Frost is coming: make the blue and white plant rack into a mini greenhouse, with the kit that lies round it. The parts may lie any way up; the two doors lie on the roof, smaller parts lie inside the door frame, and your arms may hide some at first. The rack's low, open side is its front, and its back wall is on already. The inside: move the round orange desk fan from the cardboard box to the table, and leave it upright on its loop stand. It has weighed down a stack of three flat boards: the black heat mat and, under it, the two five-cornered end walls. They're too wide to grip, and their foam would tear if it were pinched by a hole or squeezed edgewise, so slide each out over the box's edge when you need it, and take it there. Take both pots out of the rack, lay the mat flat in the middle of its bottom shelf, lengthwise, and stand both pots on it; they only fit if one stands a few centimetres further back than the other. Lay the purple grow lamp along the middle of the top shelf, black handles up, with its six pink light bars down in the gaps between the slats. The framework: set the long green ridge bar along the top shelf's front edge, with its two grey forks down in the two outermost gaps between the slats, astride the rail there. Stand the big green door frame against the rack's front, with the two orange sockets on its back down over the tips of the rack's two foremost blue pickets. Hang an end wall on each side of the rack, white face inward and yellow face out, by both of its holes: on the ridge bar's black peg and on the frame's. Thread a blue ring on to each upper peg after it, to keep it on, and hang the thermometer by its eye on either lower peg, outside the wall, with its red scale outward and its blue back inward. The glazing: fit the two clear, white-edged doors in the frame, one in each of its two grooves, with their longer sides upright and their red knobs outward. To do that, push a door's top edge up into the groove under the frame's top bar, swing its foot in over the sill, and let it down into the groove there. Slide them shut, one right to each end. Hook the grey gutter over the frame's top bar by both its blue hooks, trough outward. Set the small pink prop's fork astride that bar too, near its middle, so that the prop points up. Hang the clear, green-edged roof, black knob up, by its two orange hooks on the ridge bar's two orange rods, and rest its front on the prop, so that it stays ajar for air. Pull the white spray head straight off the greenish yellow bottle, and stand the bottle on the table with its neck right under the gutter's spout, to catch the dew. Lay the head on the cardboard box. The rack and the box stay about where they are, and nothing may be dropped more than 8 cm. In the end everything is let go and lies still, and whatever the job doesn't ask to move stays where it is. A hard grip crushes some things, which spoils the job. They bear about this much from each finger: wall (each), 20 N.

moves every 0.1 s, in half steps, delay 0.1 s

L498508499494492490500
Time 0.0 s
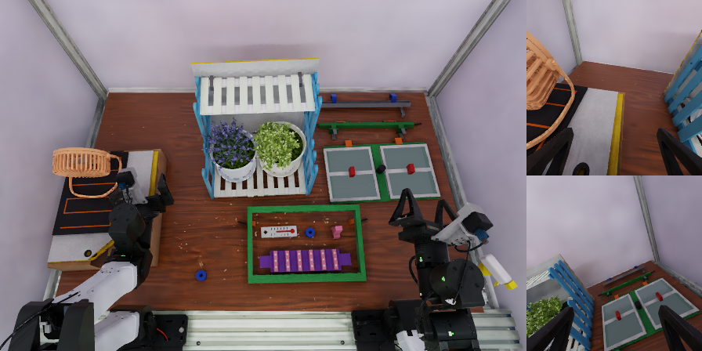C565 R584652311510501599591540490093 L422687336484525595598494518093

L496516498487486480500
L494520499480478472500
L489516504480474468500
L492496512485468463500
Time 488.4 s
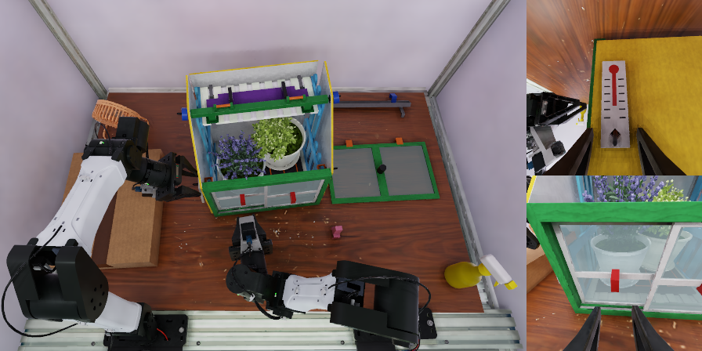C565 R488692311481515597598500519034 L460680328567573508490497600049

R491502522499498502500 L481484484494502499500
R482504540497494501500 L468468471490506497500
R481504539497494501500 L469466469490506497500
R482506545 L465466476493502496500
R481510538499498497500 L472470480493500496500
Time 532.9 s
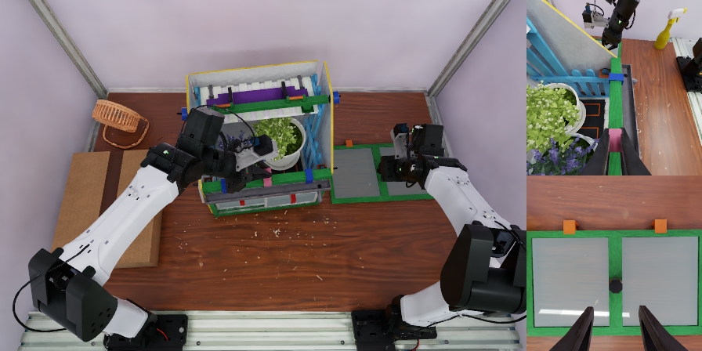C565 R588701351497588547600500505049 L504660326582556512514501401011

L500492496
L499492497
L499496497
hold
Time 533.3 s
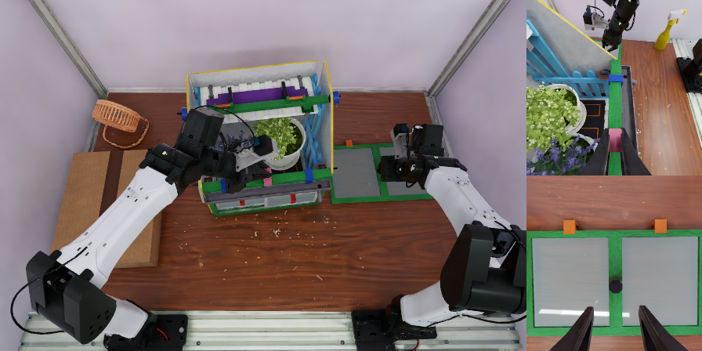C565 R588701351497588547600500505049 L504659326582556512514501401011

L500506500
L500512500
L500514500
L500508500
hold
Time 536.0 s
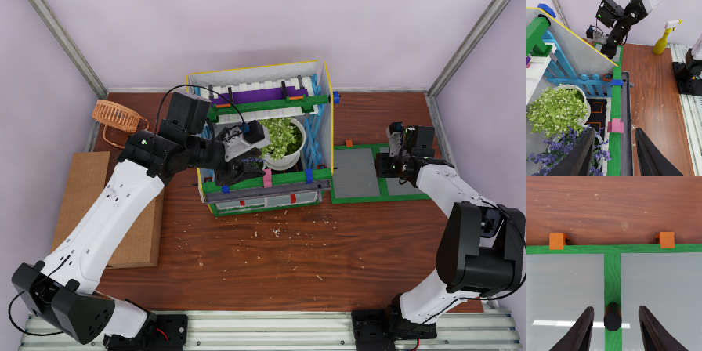C565 R589709359498585552600499505049 L499647325581557515518501402045

R495540482488500501500 L469462491512464504500
R496540480488500501500 L466458483516456499500
R496540480488500501500 L458460472518450495500
R496540480488500501500 L450460466518444491500
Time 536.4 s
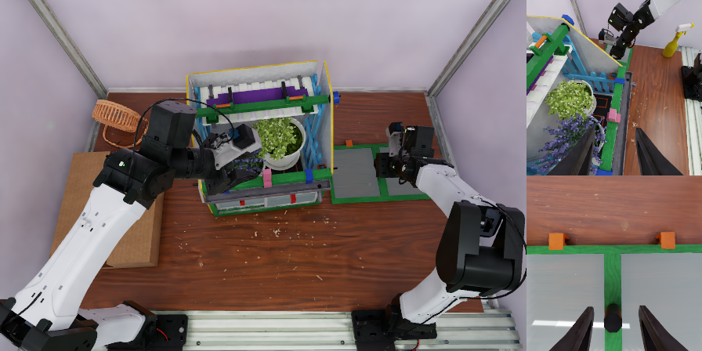C565 R589709359498585552600499505049 L494642320577557529531506405045

R496540480488500501500 L444452468520442486500
R495538482490500502500 L442456478520442478500
R495528487493500501500 L439464483517442475500
R498512495 L437470487514444471500
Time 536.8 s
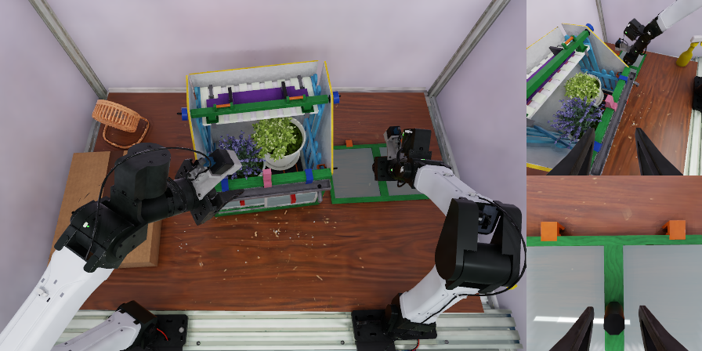C565 R588713357497587549600500505049 L487637310572549550551512415045

L439468488513446469500
L454472502511458474500
L458476504511462474500
L462480506510466476500
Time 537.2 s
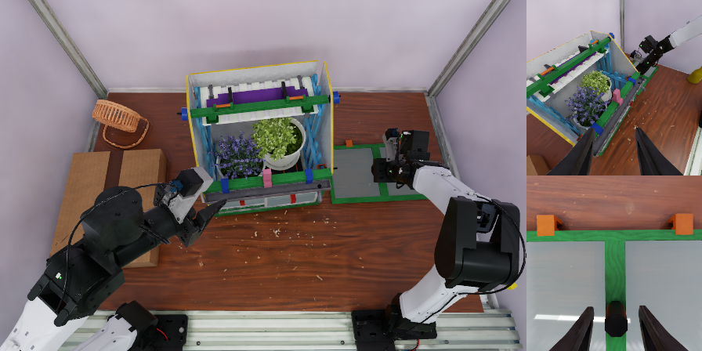C565 R588714356497588548600500505049 L479633304566537565567509426045

L462492499507468477500
L471488504507474481500
L476486504508480484500
L479484503508482484500
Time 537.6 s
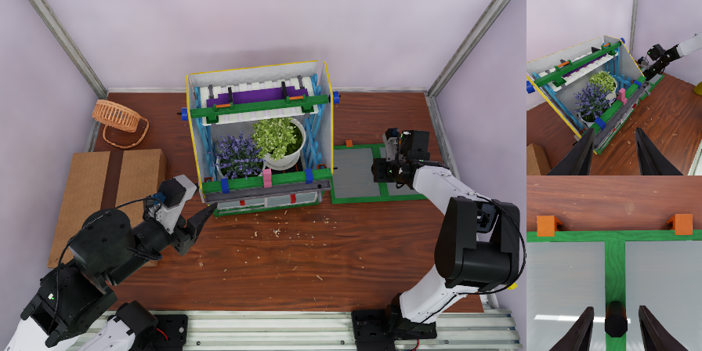C565 R588714356497588548600500505049 L475634302563531572574505433045

L481494502506484487500
L483494498506486487500
L482490500508486488500
L480490499506486487500
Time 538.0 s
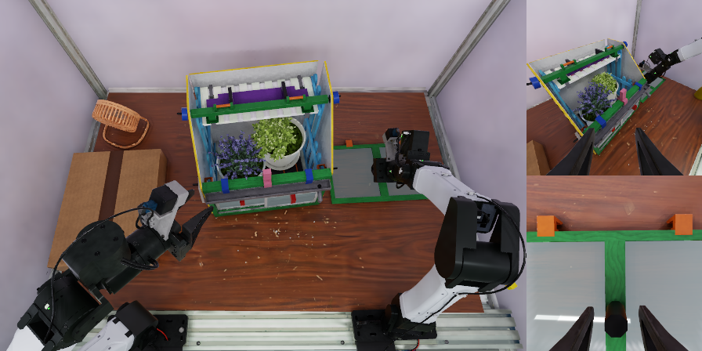C565 R588714356497588548600500505049 L473634300562527574576503435045

L482490500506486487500
L485490504505488489500
L489490508506488492500
L492488512505490494500
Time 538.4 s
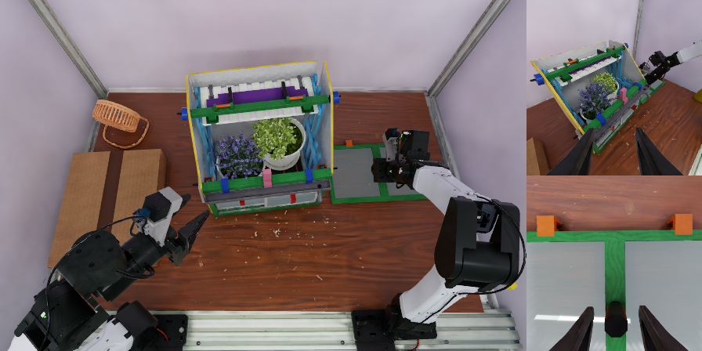C565 R588714356497588548600500505049 L471634298561525575577502437045

L492488512505490494500
L492488512504490493500
L492488512505490494500
L493490510504492493500
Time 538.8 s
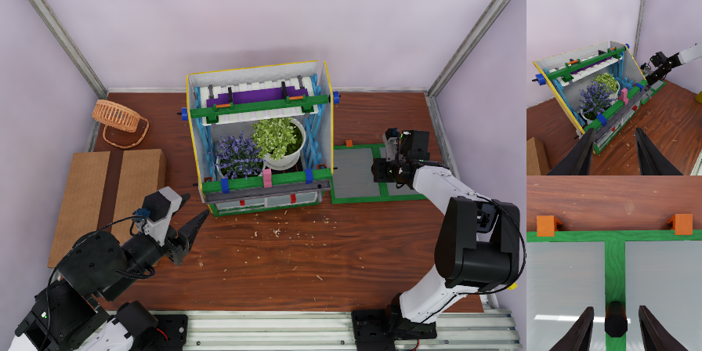C565 R588714356497588548600500505049 L471634299560524576578502438045

L495492506503494495500
L496494503
L497496501
hold
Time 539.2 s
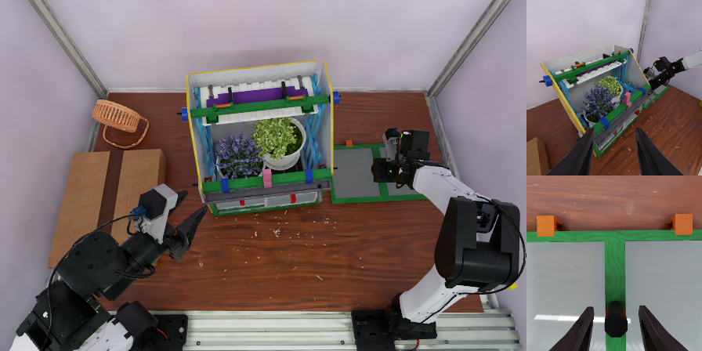C565 R588714356497588548600500505049 L470633300558521578580501440045

hold
L501504498
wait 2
R500500500500500500460
R500500500500500500460
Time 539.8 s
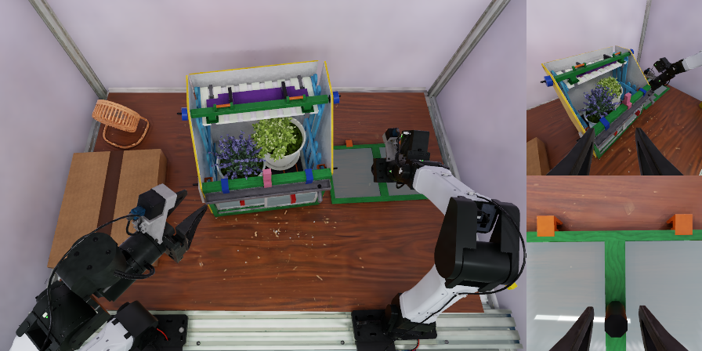C565 R588714356497588548600500505049 L470633300558521579580500441045

R500500500500500500469
R500500500500500500481
R500500500500500500481
R500500500500500500481
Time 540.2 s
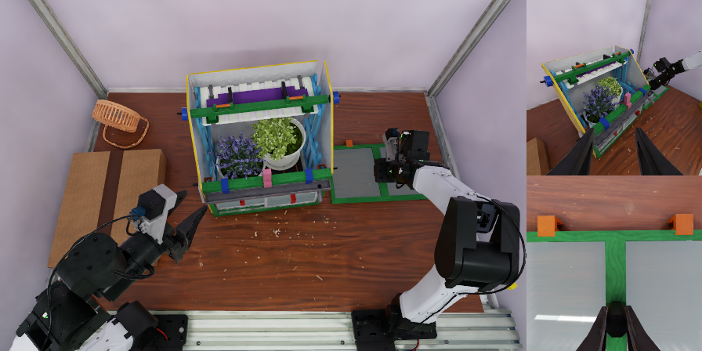C565 R588714356497588548600500505020 L470633300558521579580500440045

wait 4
R504482487495500502490
R511466474489500504490
R516438481495500502490
R523414494503500499490
R517422506509500500490
R507434517512496499490
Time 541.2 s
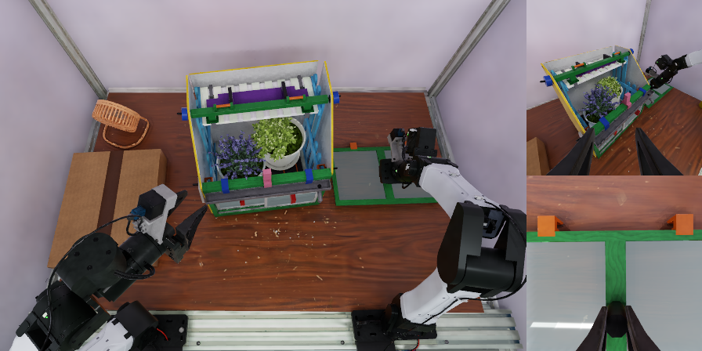C565 R591709353498590543600501503020 L470633300558521579580500440045

R499456515511496501490
R498466513509496500490
R498468513509496500490
R499466515511496501490
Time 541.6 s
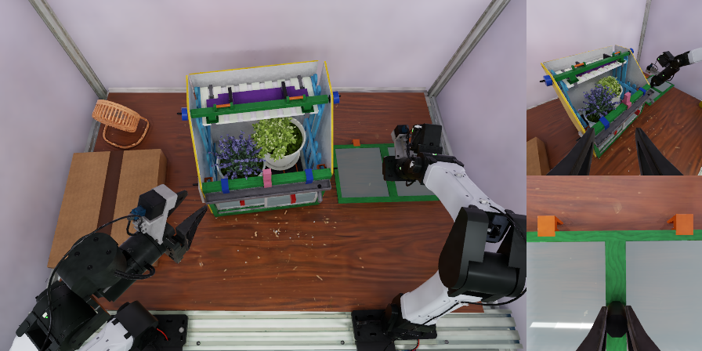C565 R591707353498590544600500503020 L470633300558522578580500440045

R499466515511496501490
R499470515511498501490
R499480511506498501490
R499494506
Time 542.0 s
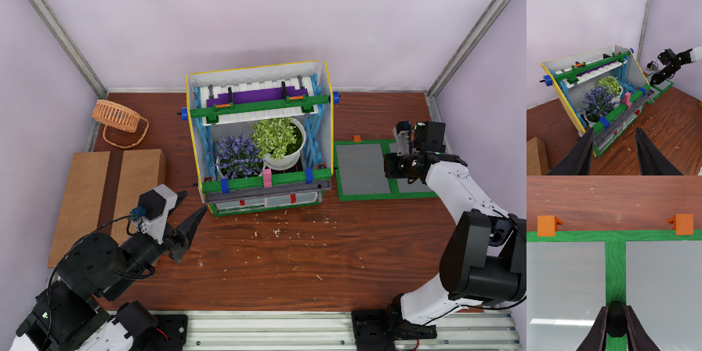C565 R591703355498588547600500505020 L470633300558522578580500440045

hold
R500506500
R501508498
R501508498
R501506498
R501508498
R500508500
R501506498
R500506500
R501506498
R498506499
R498506499
R498506499
R500504500
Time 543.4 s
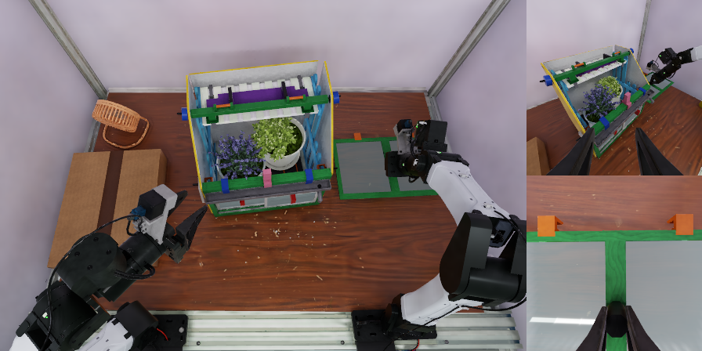C565 R591702355497588548600500505020 L470633300558522578580500440045

hold
hold
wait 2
R503462481499498502490
R507422463501494503490
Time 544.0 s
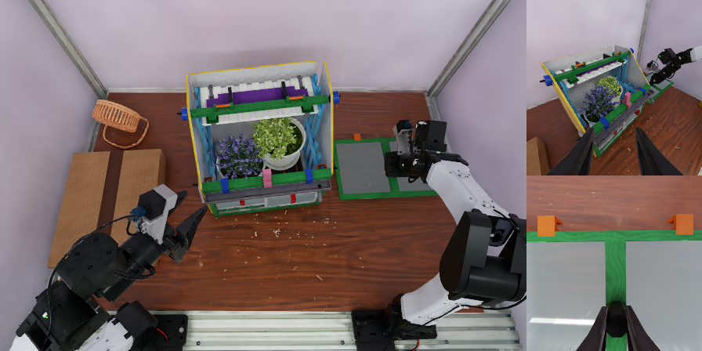C565 R591703355497588547600501505020 L470633300558522578580500440045

R513378460507494504490
R519340467519496503490
R515326474523496503490
R510338471523496503490
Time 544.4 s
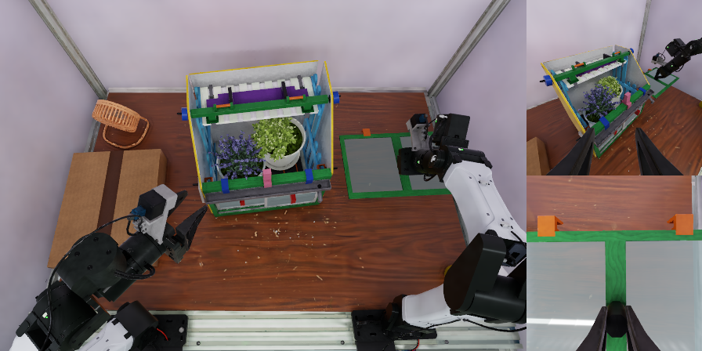C565 R595686352496586551600501506020 L470633300558522578580500440045

R501352462518496504490
R494360457516496503490
R486356455516498503490
R485352454521500503490
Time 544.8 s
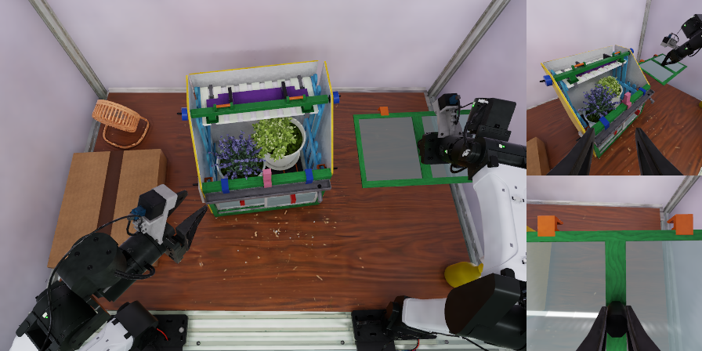C565 R597663349496579561600501506020 L470633300558522578580500440045

R473352455523504503490
R466354456524510501490
R435376464526514502490
R412394470527514500490
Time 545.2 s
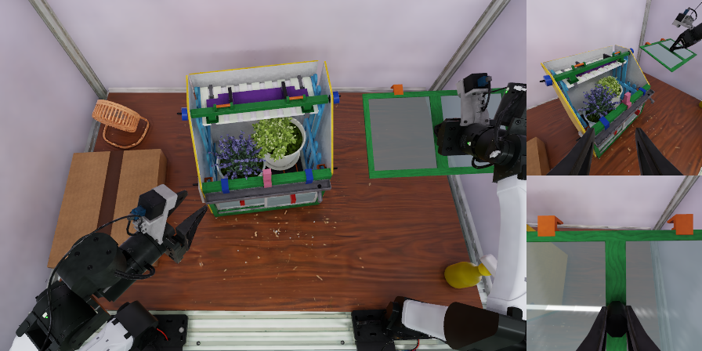C565 R594640345497571570600500505020 L470633300558522578580500440045

R407432472521514502490
R421454479519516503490
R436468484517520502490
R469476491515520501490
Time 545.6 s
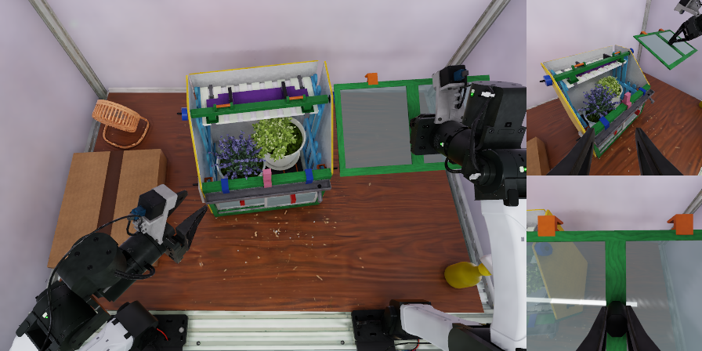C565 R575631342495565576600500507020 L470633300558522578580500440045

R465482494514518503490
R458482495514516503490
R439480492517514502490
R452480494517510502490
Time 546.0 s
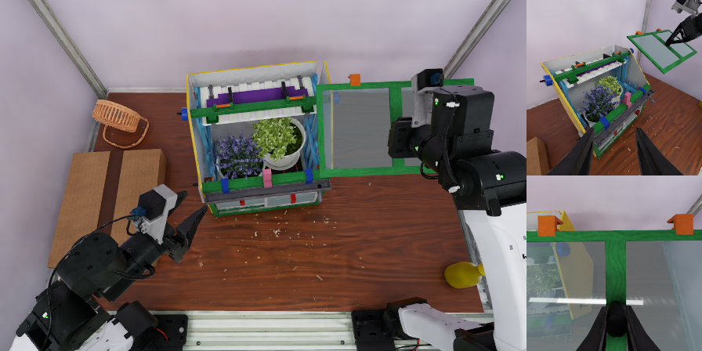C565 R565631340496564576600500505020 L470633300558522578580500440045

R457482497516514503490
R454482498516514503490
R439482497516512503490
R448484501516510503490
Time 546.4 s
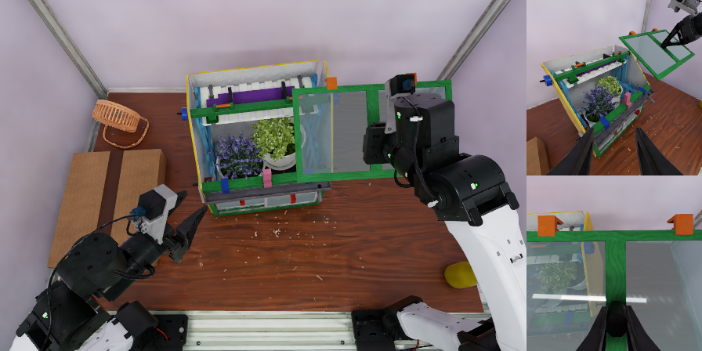C565 R553630337494562578600500507020 L470633300558522578580500440045

R457484506514512503490
R459480506516514503490
R451478505516512503490
R441474502517510506490
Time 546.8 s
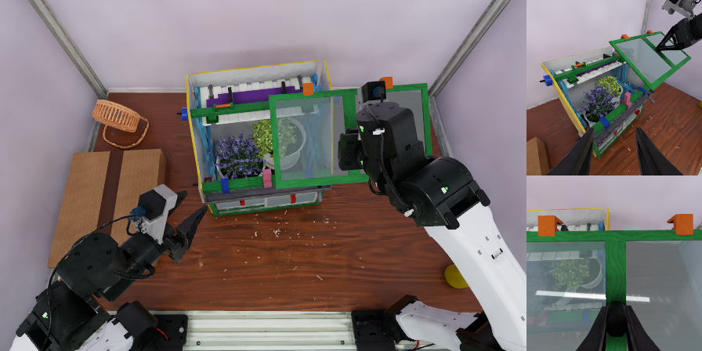C565 R542632335493562578600499509020 L470633300558522578580500440045

R436472504517510506490
R433474505517510506490
R430476506515510505490
R431482508513510506490
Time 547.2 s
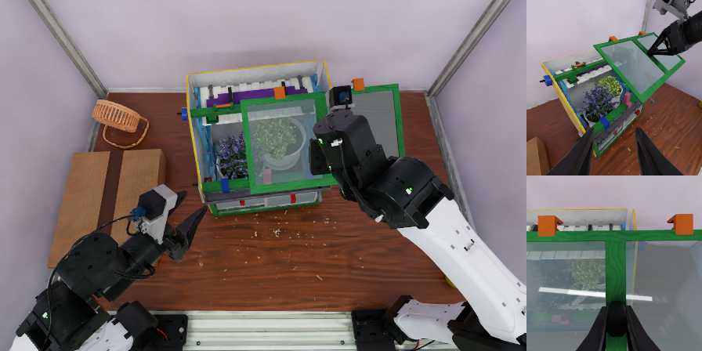C565 R529632334490561579599500513020 L470633300558522578580500440045

R430484510513510506490
R447486507512512504490
R446488509512510504490
R442488509510510503490
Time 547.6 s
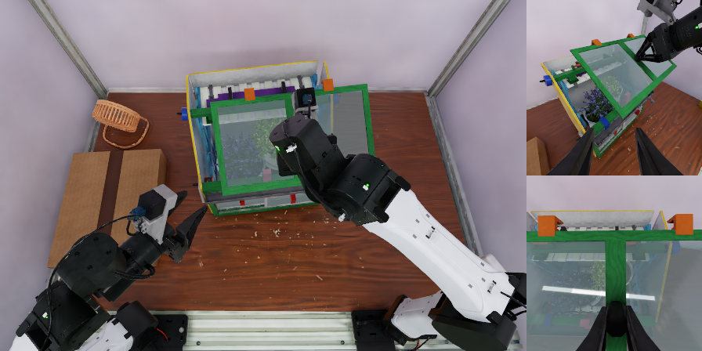C565 R515633334488560579599501515020 L470633300558522578580500440045

R450486511510510503490
R454492511510508503490
R466498510510508503490
R474496512512508504490
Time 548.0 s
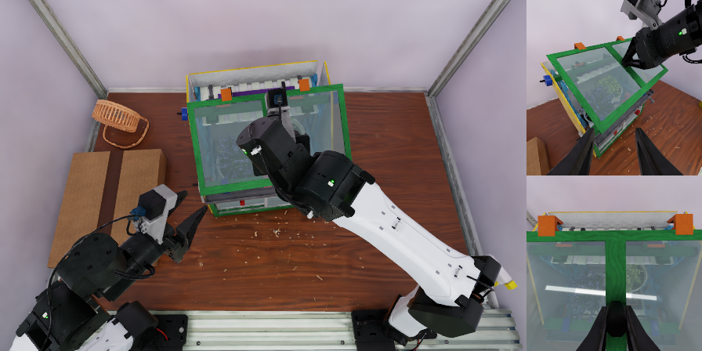C565 R504635335486559579599502516020 L470633300558522578580500440045

R481498511513508506490
R488498512513508506490
R496498512513508506490
R502504510510508503490
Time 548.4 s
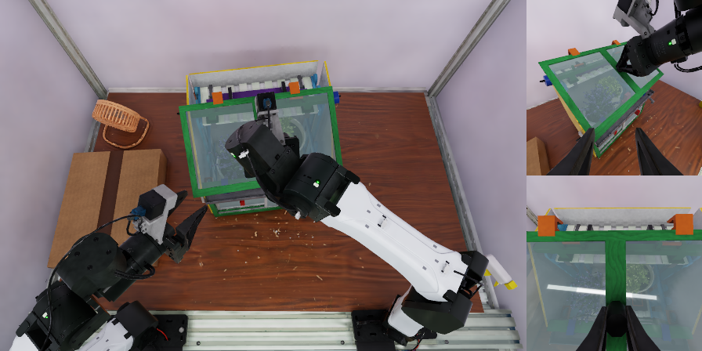C565 R500637335485559579598502518020 L470633300558522578580500440045

R505504507508508502490
R508502506509508500490
R509502504509508500490
R510504503509508500490
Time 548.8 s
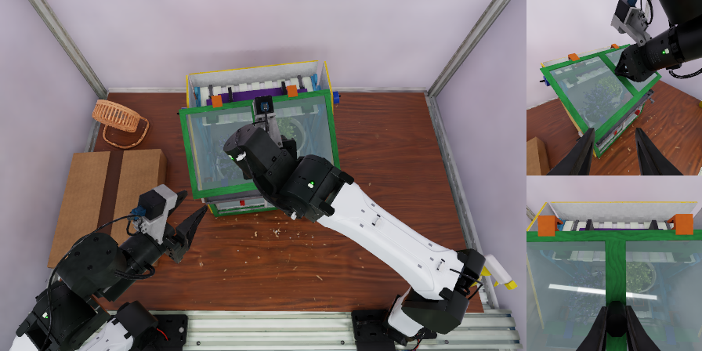C565 R499641336485560579598501518020 L470633300558522578580500440045

R512496504509508500490
R512488504510508503490
R512480504512508504490
R512480504512508504490
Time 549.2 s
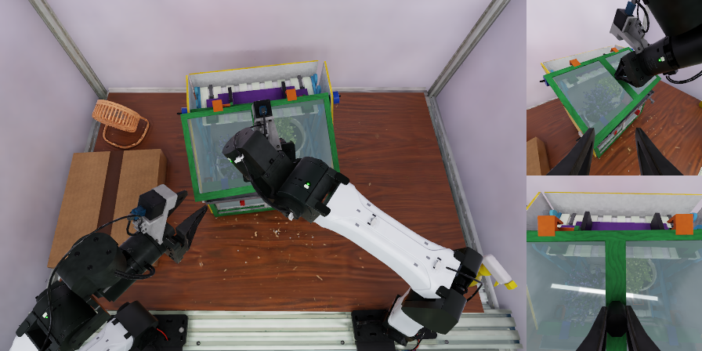C565 R499643336486561578598500518020 L470633300558522578580500440045

R512480504512508504490
R513480502510508503490
R513478502510508503490
R512478499507506504490
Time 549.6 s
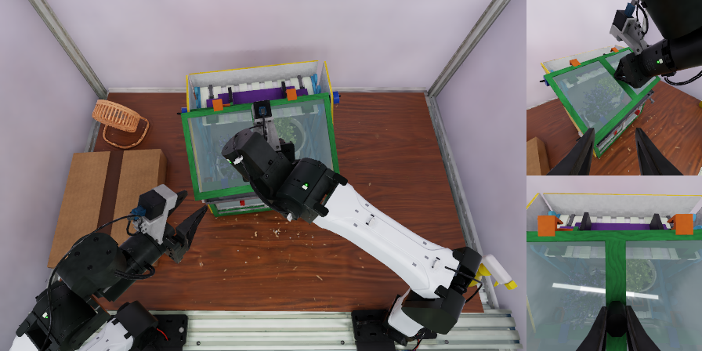C565 R499643336487560579599500516020 L470633300558522578580500440045

R509482500507504504490
R505488498
hold
R497504501
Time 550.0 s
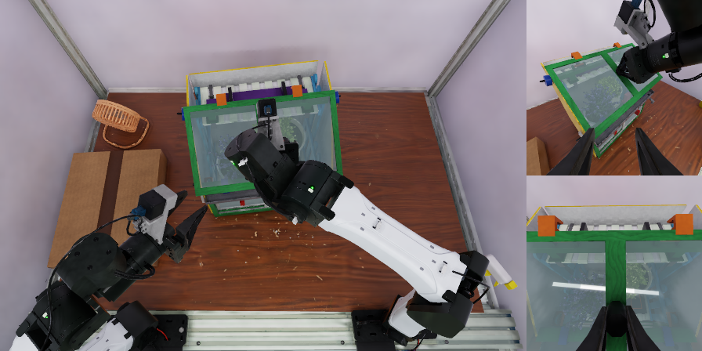C565 R501640336488556582599501514020 L470633300558522578580500440045

R497506501
R497506501
R497506501
R497506501
R497506501
R497506501
R497506501
R497506501
R497506501
R497506501
R497506501
R497506501
R497506501
R497506501
R500508504499502502490
R503512508499504502490
R501518507
R500518504
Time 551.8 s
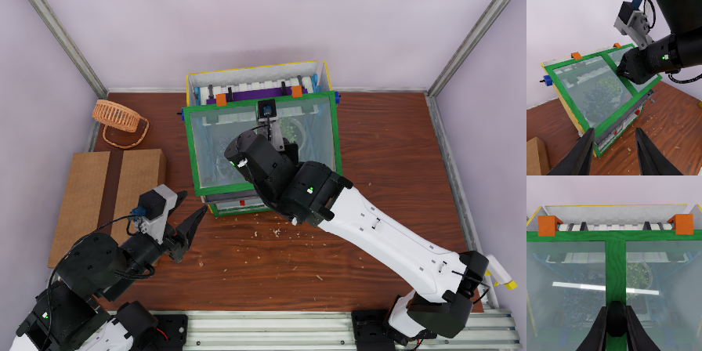C565 R500641336488556582599501514020 L470633300558522578580500440045

R500514504
R501510503
R502508501501502503490
R504506502
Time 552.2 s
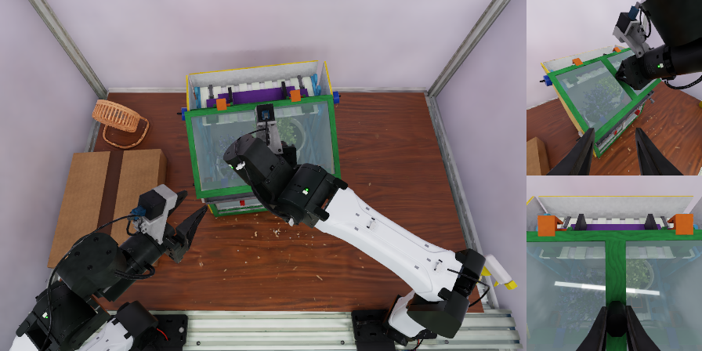C565 R500645336489557581599500514020 L470633300558522578580500440045

R504500500
R504492500
R505492498
R507492499
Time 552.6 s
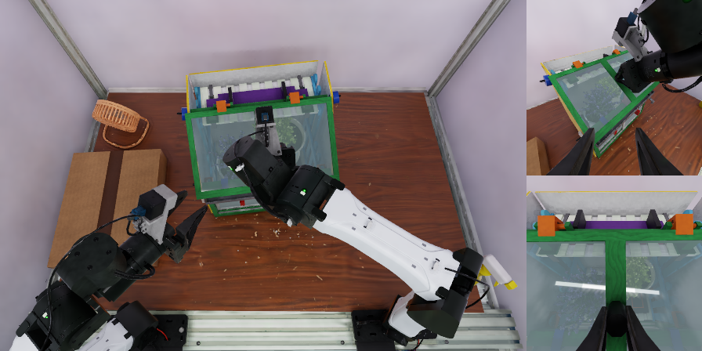C565 R500646337489557581599500513020 L470633300558522578580500440045

R507492499
R507492499
R507492499
R508490497
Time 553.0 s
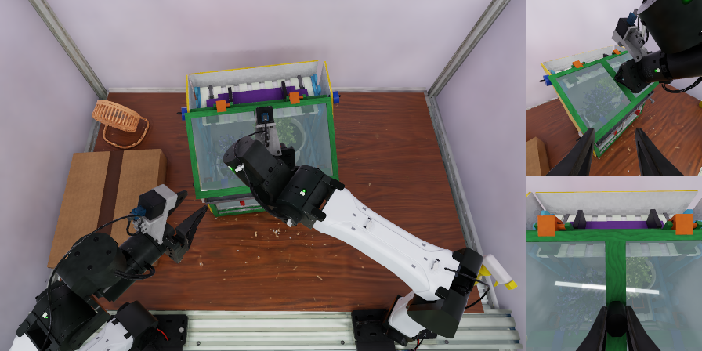C565 R500647337489557581599500513020 L470633300558522578580500440045

R507490499
R505490498
R505492498
R504496497
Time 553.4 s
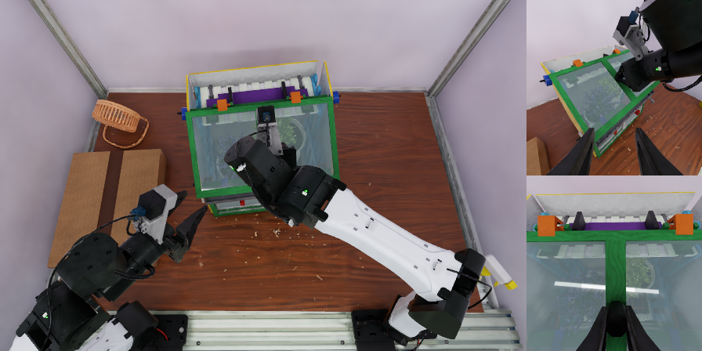C565 R500646337489557582599501513020 L470633300558522578580500440045

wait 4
R497504501
R496508503
R497512501
R499518502
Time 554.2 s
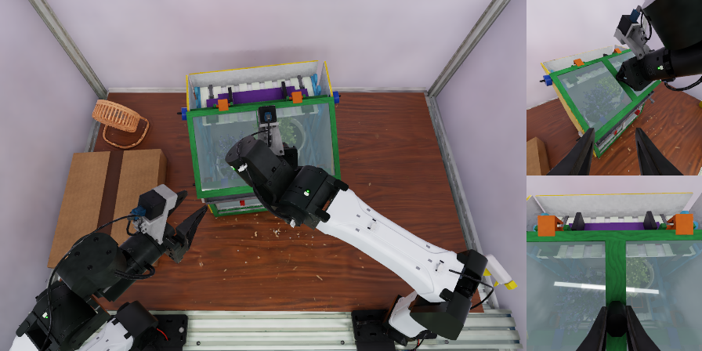C565 R501646336489557581599501513020 L470633300558522578580500440045

R497512501
R497508501
R497506501
R497506501
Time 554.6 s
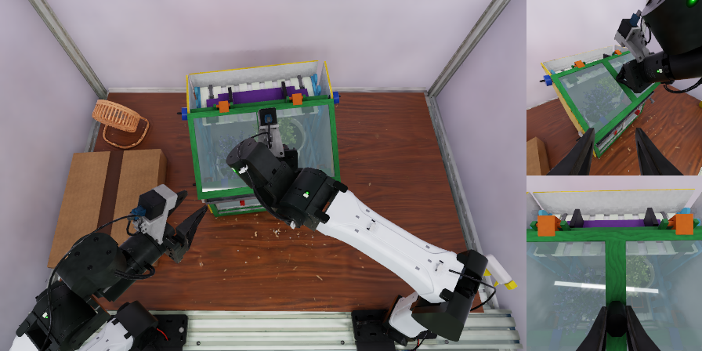C565 R501647336489557582599501513020 L470633300558522578580500440045

R497506501
R497506501
R497506501
R497506501
R498506499
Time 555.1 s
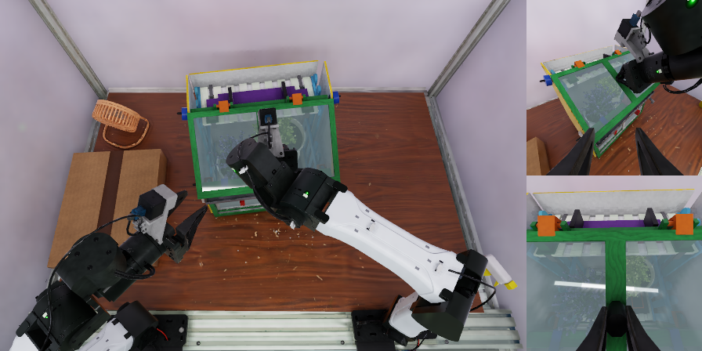C565 R501647336489556582599501513020 L470633300558522578580500440045

R498506499
R498506499
R500506500
R500506500
R500506500
R500506500
R500506500
R500506500
R498506499
R498506499
R498506499
R500506500
R500504500
R500504500
R500504500
R500504500
R500504500499500497525
R500504500499500497525
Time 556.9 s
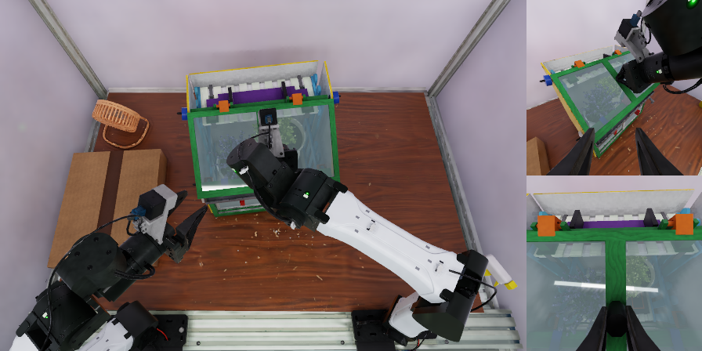C565 R501647336489556582599501513021 L470633300558522578580500440045

R500504500499500497521
R500504500
R500504500
hold
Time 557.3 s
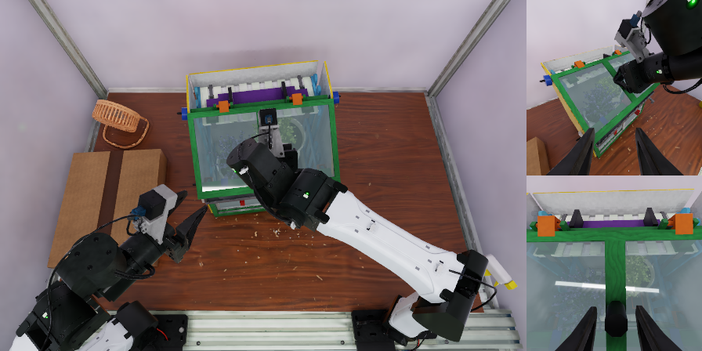C565 R501647336489556582599501513043 L470633300558522578580500440045

hold
hold
hold
hold
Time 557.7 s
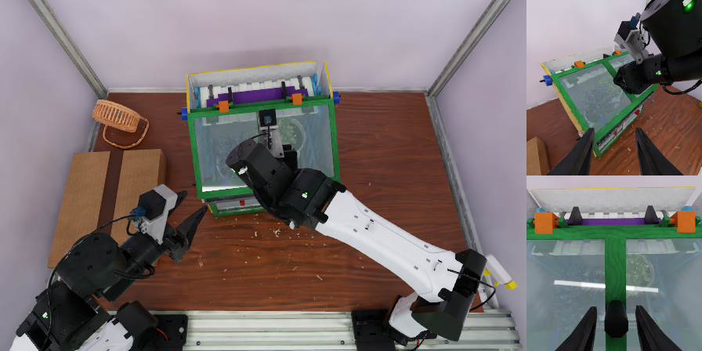C565 R501648336489557582599500513043 L470633300558522578580500440045

hold
hold
R499496502
hold
hold
R499496502
R500494500
R500494500
R500494500
R500496500
R500496500
R500496500
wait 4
R502496492
R503492484498500499500
R509490478
R511486474499500497500
R511482468 L496496504500496500500
